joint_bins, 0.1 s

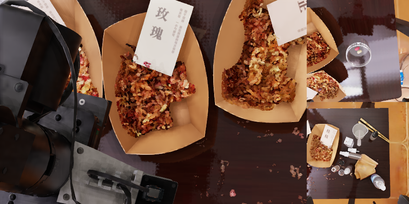R joints -13 76 100 -85 -6 -12, 273 -272 319, 47 1 -88, 1 -100 -1, 92. L joints -16 82 71 -78 0 87, 227 169 152, 0 1 -100, -97 23 1, 91. Camera 173 -61 752, 20 25 -95, 5 -97 -25

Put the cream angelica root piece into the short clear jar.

128 128 128 128 128 128 255 128 128 128 128 128 128 254
